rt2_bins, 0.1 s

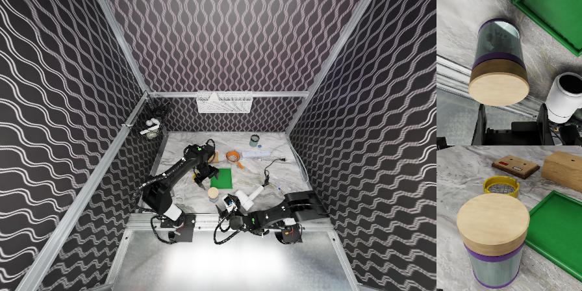R 94 36 89, 73 60 -33, 64 -76 3, 93. L 172 111 169, -29 -29 -91, 64 -77 4, 90. Camera -126 58 887, 63 1 -78, 1 -100 -1

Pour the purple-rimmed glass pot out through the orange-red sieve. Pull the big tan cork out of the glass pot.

0 127 129 125 128 128 129 0 128 128 128 127 127 128 5
